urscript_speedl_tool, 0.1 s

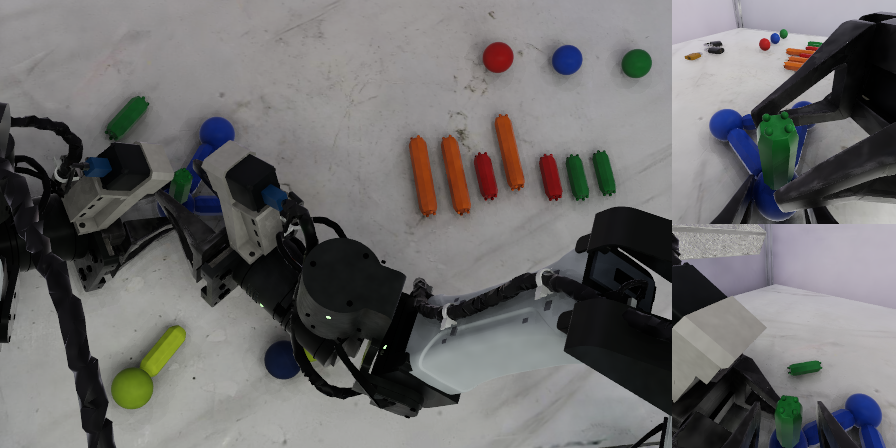R 55 660 295, -70 17 69, 70 -2 72, 39. L 46 704 295, 88 24 41, 42 -2 -91, 33. Camera 728, 25 89 37, 96 -27 0

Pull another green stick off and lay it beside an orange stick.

speedl(in_tool([0.000, 0.000, 0.000, 0.00, 0.00, 0.00]), a=5) # right
rq_move(255) # right
speedl(in_tool([0.000, 0.000, 0.000, 0.00, 0.00, 0.00]), a=5) # left
rq_move(255) # left
